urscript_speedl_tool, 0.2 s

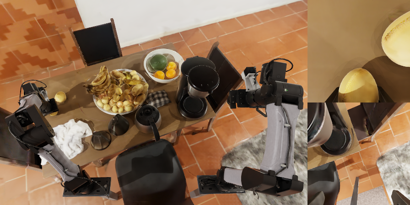R 348 631 383, -3 89 45, 100 2 2, 92. L -566 905 484, -15 94 31, 90 0 44, 46. Camera 934, 0 86 51, 100 0 0

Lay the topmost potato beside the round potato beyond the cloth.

speedl(in_tool([0.000, 0.000, 0.000, 0.00, 0.00, 0.00]), a=5) # right
rq_move(0) # right
speedl(in_tool([0.000, 0.000, 0.000, -0.01, 0.03, 0.00]), a=5) # left
rq_move(82) # left
